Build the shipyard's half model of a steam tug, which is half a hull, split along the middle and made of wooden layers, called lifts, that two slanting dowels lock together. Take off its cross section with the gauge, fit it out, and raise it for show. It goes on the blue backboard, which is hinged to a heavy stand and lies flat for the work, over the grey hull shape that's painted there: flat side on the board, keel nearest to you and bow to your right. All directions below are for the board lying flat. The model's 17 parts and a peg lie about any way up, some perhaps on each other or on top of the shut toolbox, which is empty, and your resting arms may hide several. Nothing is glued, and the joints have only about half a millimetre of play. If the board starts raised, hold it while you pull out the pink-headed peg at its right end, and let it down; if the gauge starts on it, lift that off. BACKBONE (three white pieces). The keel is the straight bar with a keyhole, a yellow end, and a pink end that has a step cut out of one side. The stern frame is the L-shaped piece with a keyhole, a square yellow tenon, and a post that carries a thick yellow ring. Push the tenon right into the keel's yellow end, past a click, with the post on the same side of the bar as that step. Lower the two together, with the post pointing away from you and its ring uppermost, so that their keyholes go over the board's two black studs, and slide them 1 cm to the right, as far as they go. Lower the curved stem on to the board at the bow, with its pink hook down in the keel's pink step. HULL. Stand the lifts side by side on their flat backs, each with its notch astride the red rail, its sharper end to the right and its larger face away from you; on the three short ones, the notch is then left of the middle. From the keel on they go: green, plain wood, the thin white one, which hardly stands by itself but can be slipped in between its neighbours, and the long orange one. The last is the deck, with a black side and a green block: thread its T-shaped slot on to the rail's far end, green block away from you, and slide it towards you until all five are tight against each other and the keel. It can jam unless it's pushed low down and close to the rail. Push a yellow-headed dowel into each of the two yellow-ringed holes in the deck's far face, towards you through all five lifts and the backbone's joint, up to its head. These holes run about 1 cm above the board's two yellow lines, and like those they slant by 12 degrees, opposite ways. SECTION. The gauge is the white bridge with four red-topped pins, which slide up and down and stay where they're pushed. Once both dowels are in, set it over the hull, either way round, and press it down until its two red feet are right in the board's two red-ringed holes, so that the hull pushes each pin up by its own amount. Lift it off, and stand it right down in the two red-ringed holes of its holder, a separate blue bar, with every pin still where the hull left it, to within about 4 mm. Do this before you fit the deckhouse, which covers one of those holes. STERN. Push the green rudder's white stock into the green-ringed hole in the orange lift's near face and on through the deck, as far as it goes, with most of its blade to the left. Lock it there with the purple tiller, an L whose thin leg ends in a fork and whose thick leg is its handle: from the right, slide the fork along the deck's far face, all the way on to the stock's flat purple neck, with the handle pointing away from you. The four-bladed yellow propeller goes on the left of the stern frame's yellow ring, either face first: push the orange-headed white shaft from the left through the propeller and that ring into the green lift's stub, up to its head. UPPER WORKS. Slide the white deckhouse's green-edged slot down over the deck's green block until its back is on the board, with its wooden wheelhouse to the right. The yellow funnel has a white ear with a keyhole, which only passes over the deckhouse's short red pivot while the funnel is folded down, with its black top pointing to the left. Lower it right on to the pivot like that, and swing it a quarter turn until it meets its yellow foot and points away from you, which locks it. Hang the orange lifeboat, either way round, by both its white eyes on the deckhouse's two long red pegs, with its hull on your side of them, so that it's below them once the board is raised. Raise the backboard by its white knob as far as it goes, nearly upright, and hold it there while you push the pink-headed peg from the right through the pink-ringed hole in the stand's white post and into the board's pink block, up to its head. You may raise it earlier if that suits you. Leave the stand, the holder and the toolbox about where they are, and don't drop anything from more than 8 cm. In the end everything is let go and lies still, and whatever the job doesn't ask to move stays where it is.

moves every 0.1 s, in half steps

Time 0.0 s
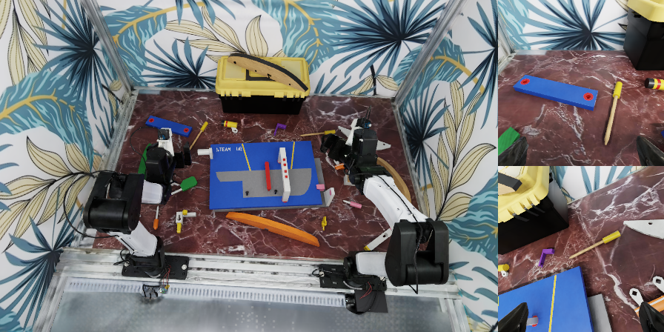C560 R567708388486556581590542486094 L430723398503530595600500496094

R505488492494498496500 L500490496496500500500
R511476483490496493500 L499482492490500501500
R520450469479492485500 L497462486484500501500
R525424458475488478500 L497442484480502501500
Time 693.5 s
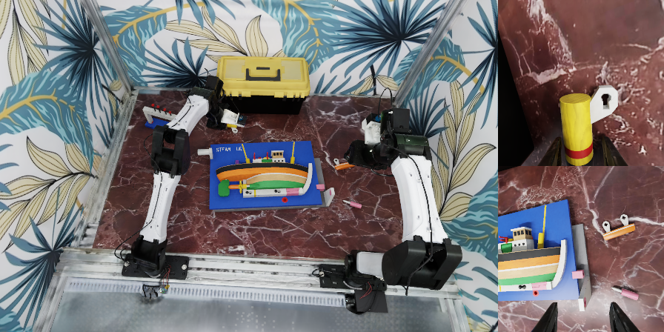C560 R573693363480588544596525493044 L475743434532591526474534410035

L505500508
L505500508
L504500506
L504500504
L502500504
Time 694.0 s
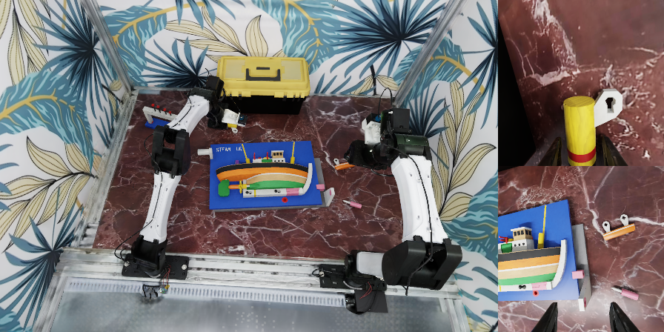C560 R573693363480588544596525493044 L475743434532591526476535410035

hold
hold
hold
hold
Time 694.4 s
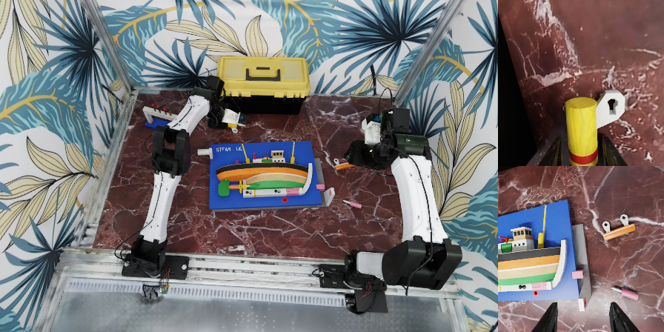C560 R573693363480588544596525493044 L476743435533591527476535410035

L498500500500500500465
L498500500500500500465
L498500498498500502477
L496500498498500502477
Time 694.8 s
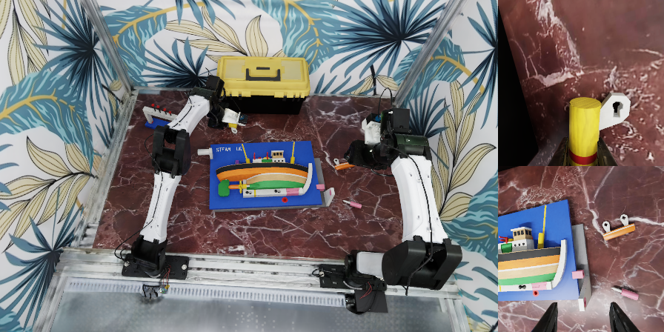C560 R573693363480588544596525493044 L476743435533590527476536410023

L496500498498500502477
L496502494
L496502496
hold
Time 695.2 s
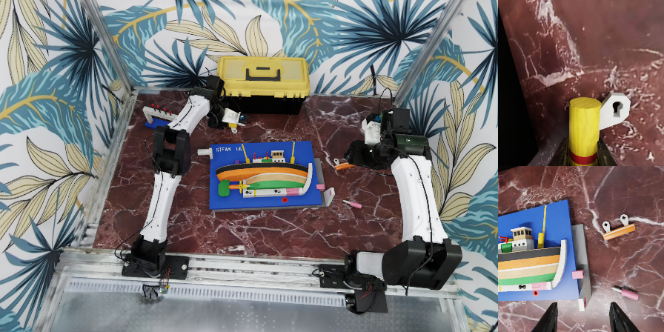C560 R573693363480588544596525493044 L476743435532591527476535410023

hold
hold
hold
hold
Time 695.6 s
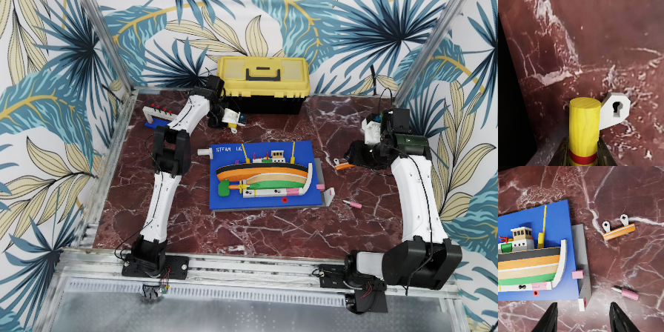C560 R573693363480588544596525493044 L475743435532591526476535409023

L500488500
L500476500
L500466500
L500462498
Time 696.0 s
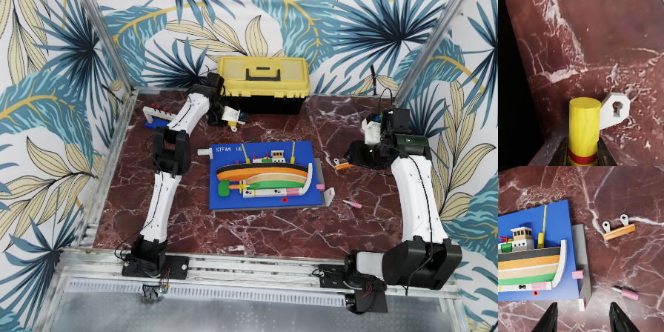C560 R573693363480588544596525493044 L475740435532591527476535410023

L501460488
L503456480498498498490
L506448474496496498490
L510430471
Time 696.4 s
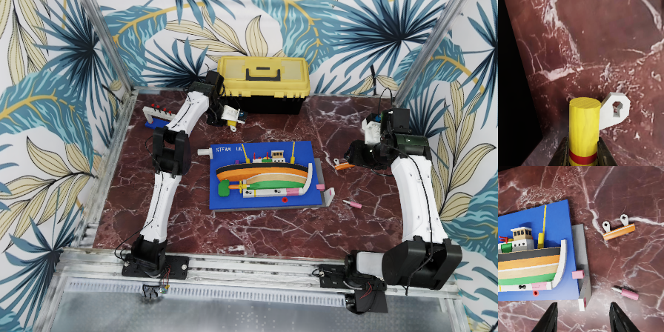C560 R573693363480588544596525493044 L475739433531592524476531408023

L545414447500488496490
L577398427502480496490
L598392401502472494490
L601396395503468492490
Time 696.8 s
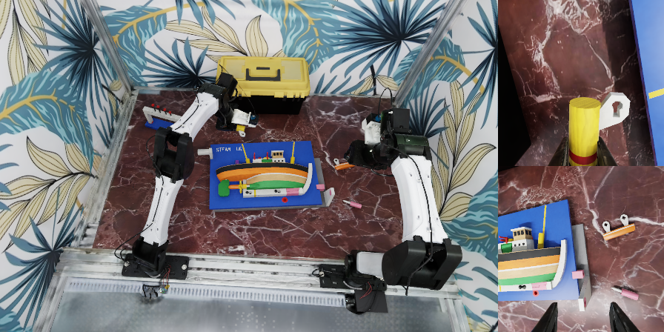C560 R573693363480588544596525493044 L484732422528594521480527406023

L568418409503468492490
L536434434505468492490
L517444451505470492490
L511448455505472492490
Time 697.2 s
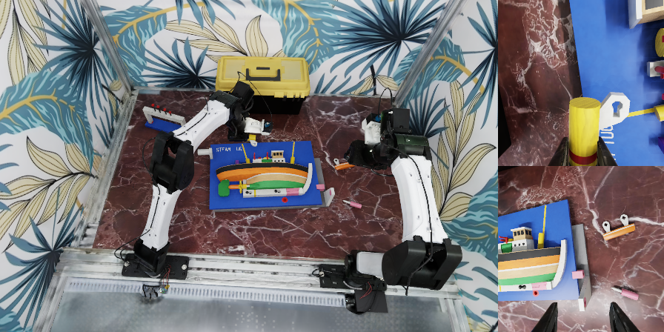C560 R573693363480588544596525493044 L493725405525595520492523403023

L514454467509478491490
L520462475509484491490
L519470487511488491490
L514478493511490491490
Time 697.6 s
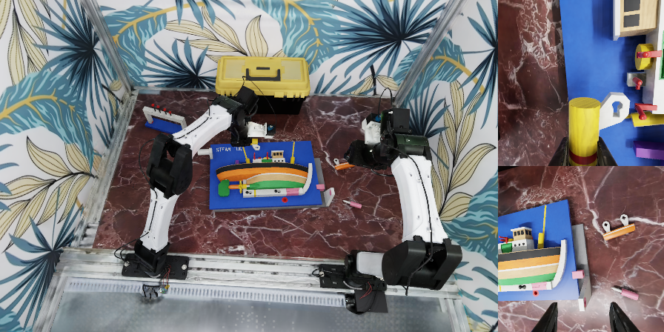C560 R573693363480588544596525493044 L495725400523595521498522403023

L510478493509490491490
L512474493511492489490
L516468493511492489490
L515470491511492489490
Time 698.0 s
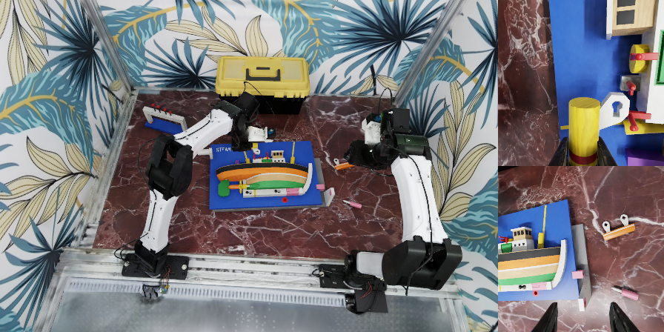C560 R573693363480588544596525493044 L495728398523595521501522402023

L516474495511494489490
L514482497511496491490
L510486499513496491490
L510486501513498491490
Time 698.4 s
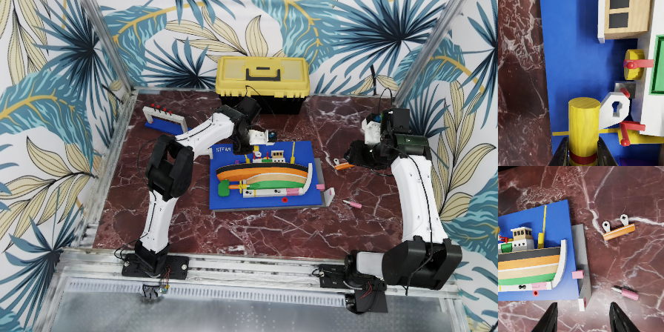C560 R573693363480588544596525493044 L496730396523595522503522403023

L510488499511498491490
L510494497510498493490
L510494497508498493490
L508494497508498495490
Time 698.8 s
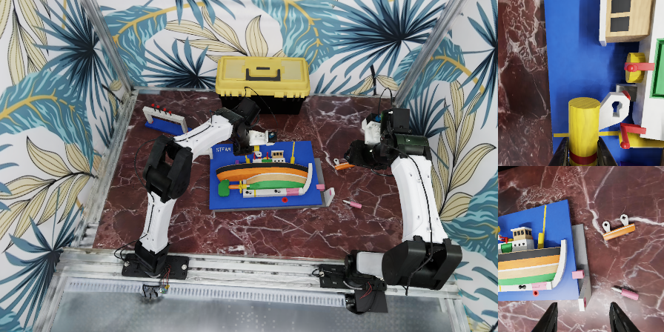C560 R573693363480588544596525493044 L497730397525594525504525403023

L506494498506500496490
L506494496
L506490494
L504490494
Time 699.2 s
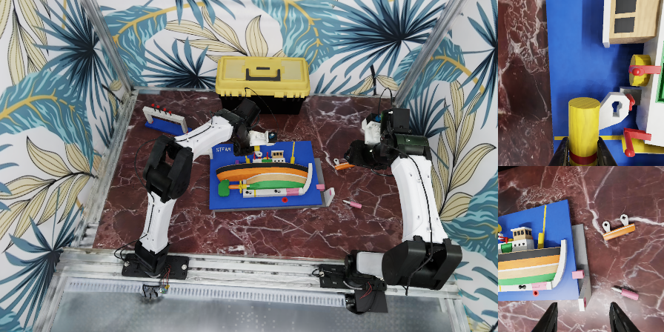C560 R573693363480588544596525493044 L497731397525593526504526404023

L503488492
L503486492
L503484492
L504486494
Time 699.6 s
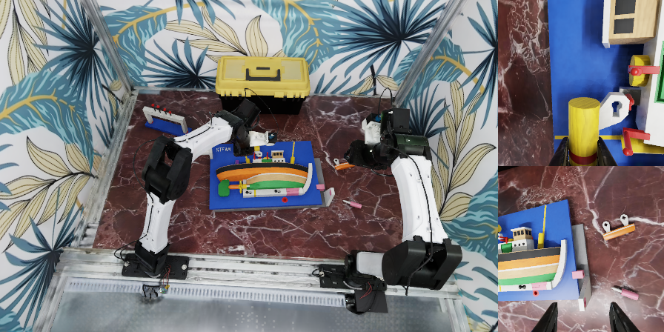C560 R573693363480588544596525493044 L497731397526593528504527404023

L504490494
hold
L496500504
L496500506
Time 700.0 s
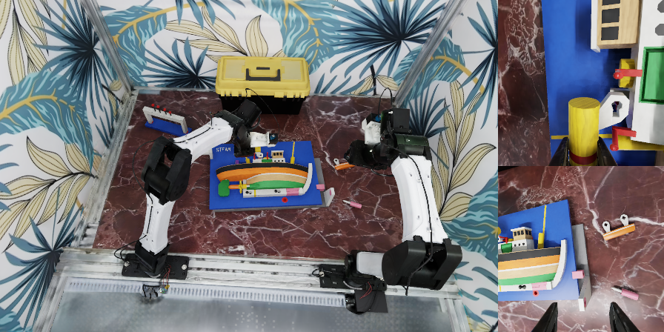C560 R573693363480588544596525493044 L498730395526593526503526404023

L497498508
L499498508
L500498506
L500498506
L500498504
L500498504
L500500504
L500498504
L500500504
L500498504
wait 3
L496502500492498503490
L492502499484496503490
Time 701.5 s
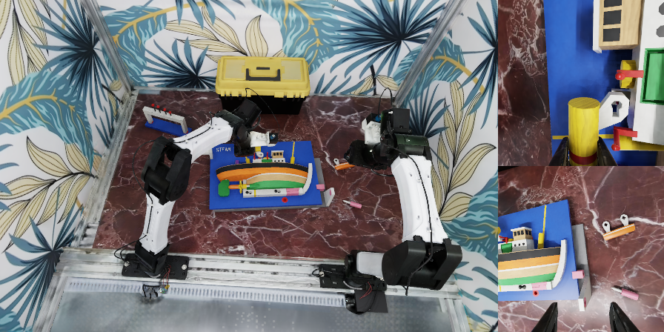C560 R573693363480588544596525493044 L498729396527593526504526404023

L492506497474496504490
L489522489466496506490
L487542479466496508490
L486548469471498510490
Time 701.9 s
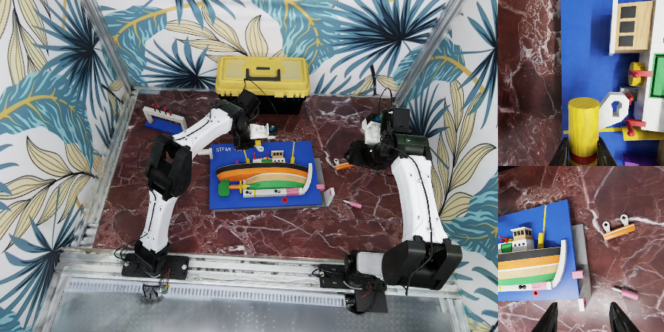C560 R573693363480588544596525493044 L498726398527594521506520402023

L490540471479498509490
L495532480484498507490
L497530486488498505490
L499528488488500505490
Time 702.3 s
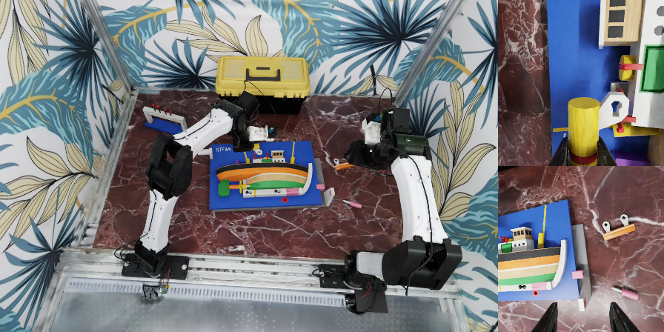C560 R573693363480588544596525493044 L497728396526595517506516401023

L499526490490500505490
L499518492492500503490
L500508494
hold
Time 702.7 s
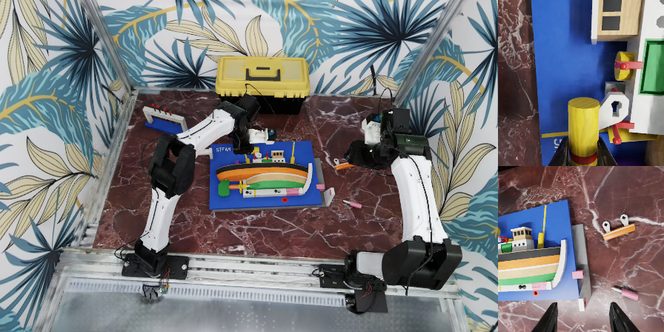C560 R573693363480588544596525493044 L496731395524596513506512401023

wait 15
L502500502
L502502502
L500504502
L500508502
L500510502
L500512500
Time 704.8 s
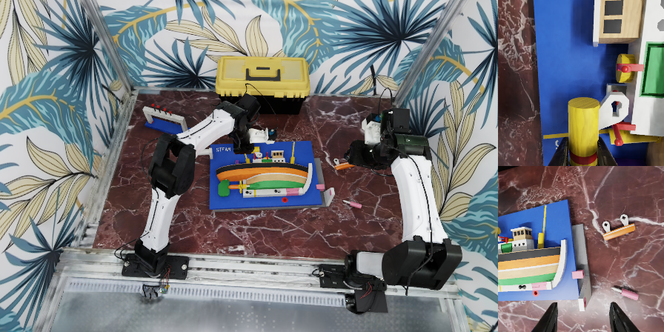C560 R573693363480588544596525493044 L497731395525596513506512401023

L498514498
L498518496
L496524494
L495528492
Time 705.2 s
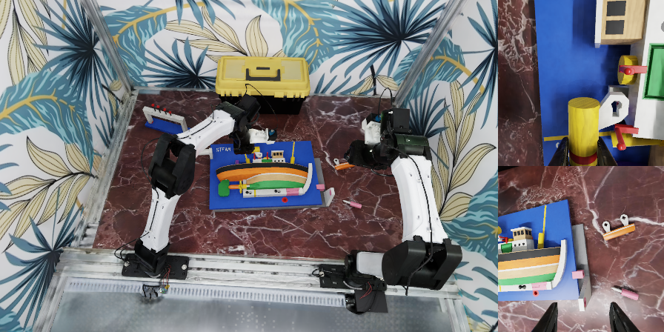C560 R573693363480588544596525493044 L497731395525596514506513401023

L496528494498500504490
L494530494
L490536493496500506490
L488538493497500508490
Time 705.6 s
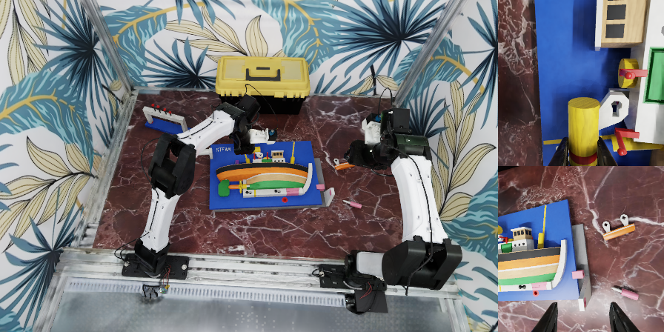C560 R573693363480588544596525493044 L498732395527595514506513401023

L486538493497500508490
L486538493497500508490
L486538493497498508490
L485538491497500508490
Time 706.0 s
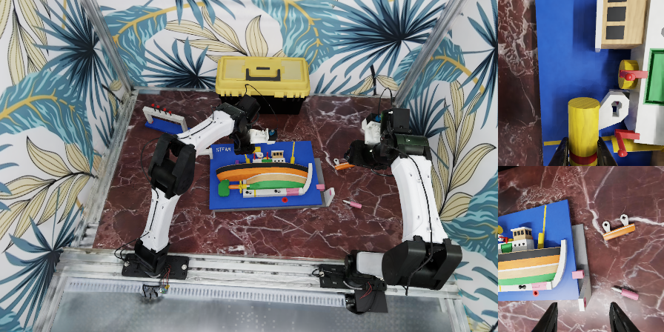C560 R573693363480588544596525493044 L498732396527595514506513401023

L485538491495500510490
L485538491495500510490
L485538491495500510490
L483538491495498510490
L487532491495500510490
L489526489495500508490
L489522489495500508490
L489516491495500508490
L489512491497500508490
L489508491497500508490
L491502491497500508490
L491498491497500508490
L493492490497500508490
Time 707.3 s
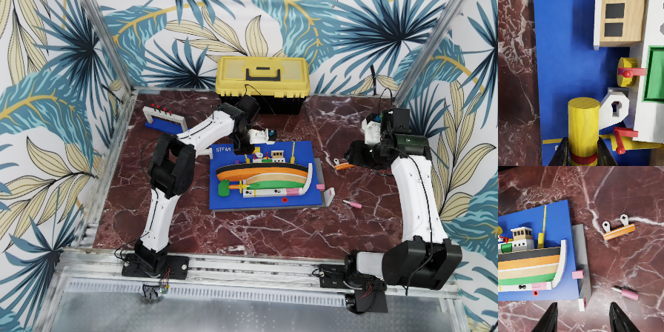C560 R573693363480588544596525493044 L497732395526596514506513401023

L495488492498502506490
L500488496
L502492496
L502494498
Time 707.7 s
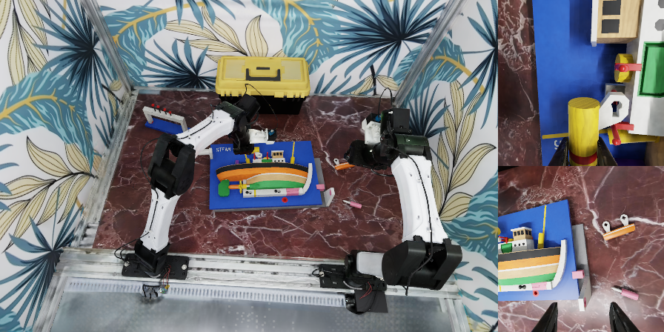C560 R573693363480588544596525493044 L497731395525596513506512401023

L502496498
L502496498
L502494498
L502496498
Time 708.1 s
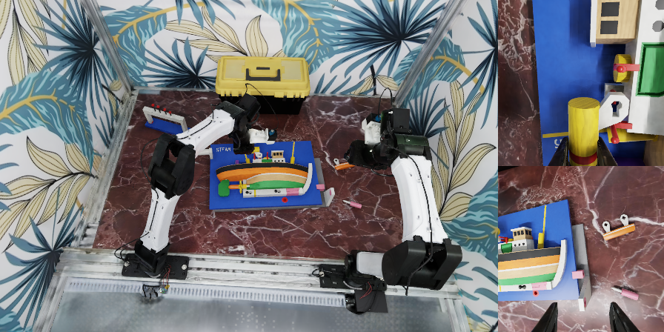C560 R573693363480588544596525493044 L497730395525596513505512401023

hold
hold
hold
hold
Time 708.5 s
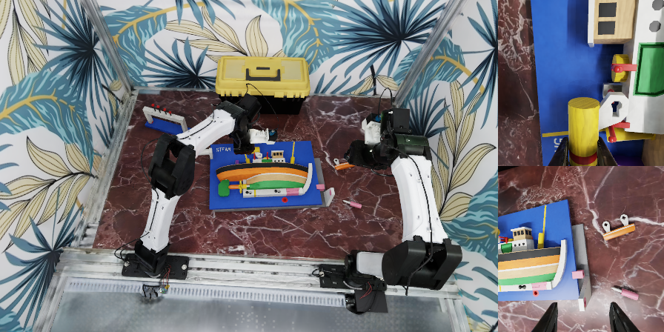C560 R573693363480588544596525493043 L497730394524596513505512401023

hold
hold
L500504502
L502506502
L500506502
L500504502
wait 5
L500504502
L500506502
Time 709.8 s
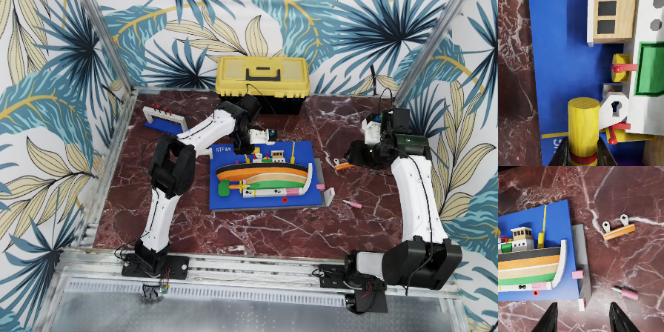C560 R573693363480588544596525493043 L497730394524596513505512401023

L500508502
L500512500
L498514498
L498516496
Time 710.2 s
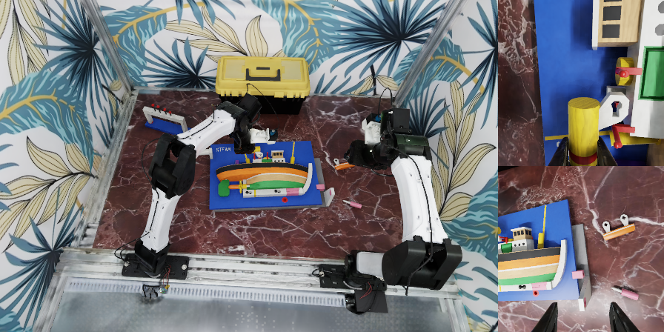C560 R573693363480588544596525493043 L497730395525596514505514401023

L496518494
L496520494
L493524492
L493528492
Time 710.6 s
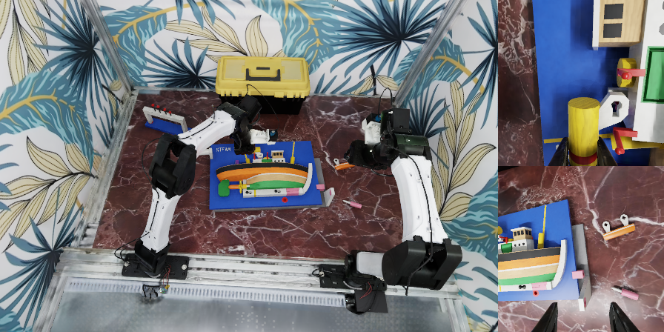C560 R573693363480588544596525493043 L498731395525596514505514401023

L493526492
L491532491496498504490
L487536491494498506490
L487540489494498506490
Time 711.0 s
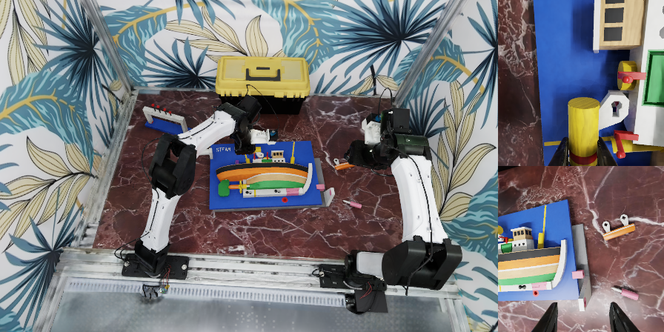C560 R573693363480588544596525493043 L498732395526595515505514401023

L487540489494498506490
L487540489494498506490
L487538489494498506490
L485538489495498508490
L487538489495498508490
L487538489495498508490
L487538489494498506490
L487538489494498506490
L487532489494498506490
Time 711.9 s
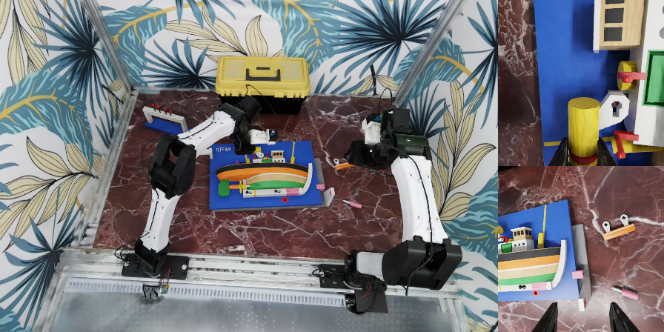C560 R573693363480588544596525493043 L498732395526595515505514401023

L487528489495498508490
L487522489495498508490
L487518491495498508490
L489512489494498506490
L489508491494498506490
L489502491494498506490
L489498491494498506490
L489494491496498506490
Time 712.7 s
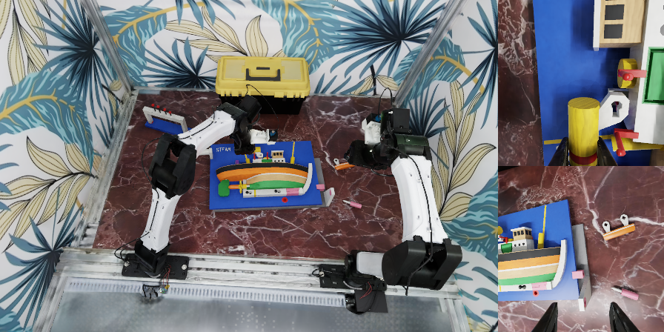C560 R573693363480588544596525493043 L498731395525596514505514401023

L492488493496498504490
L493490492
L496490494
L496496494
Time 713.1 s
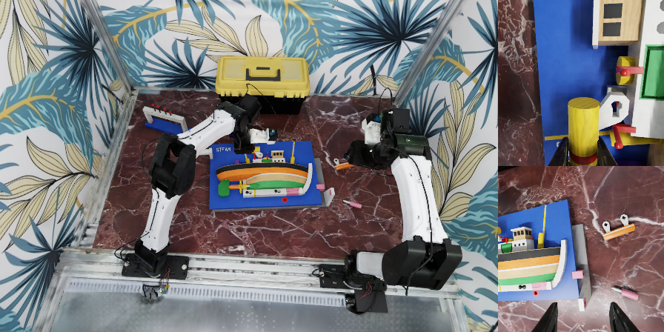C560 R573693363480588544596525493043 L497731395524596514505513401023

L496496494
L496496494
L496496494
L498496496
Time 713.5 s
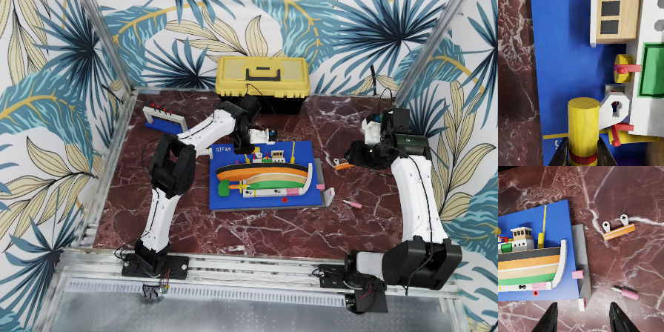C560 R573693363480588544596525493043 L497731395524596513505513401023

L498496498
hold
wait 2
L502500500
L502502500
